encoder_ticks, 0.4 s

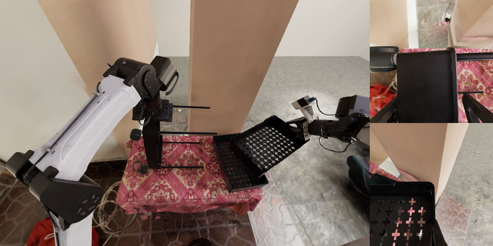R joints -25 100 81 -34 -41 -41, 443 -390 187, 68 41 -61, 51 -86 -1, 3. L joints -29 119 136 -86 -18 -27, 419 141 255, 44 12 -89, 4 -99 -11, 81. Camera 44 30 623, 69 0 -73, 0 -100 0
1767,3184,2964,1656,1586,1578,3,1723,3405,3597,1064,1839,1746,81

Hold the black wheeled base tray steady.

1752,3156,2983,1607,1576,1579,0,1724,3405,3597,1064,1839,1746,39
